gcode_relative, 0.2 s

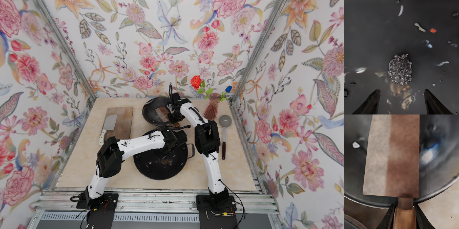R 473 -81 79, 24 22 -95, 47 -88 -9, 29. L 243 -19 82, 22 18 -96, 65 -76 1, 62. Camera -124 -72 875, 64 0 -77, 1 -100 1

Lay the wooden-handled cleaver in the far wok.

T1 G91 G1 X-1.2 Y-0.9 Z-0.2 A-0.4 B0.1 C0.1 S50.7
T2 G91 G1 X-0.1 Y0.2 Z-0.3 A0.0 B0.0 C0.0 S61.9
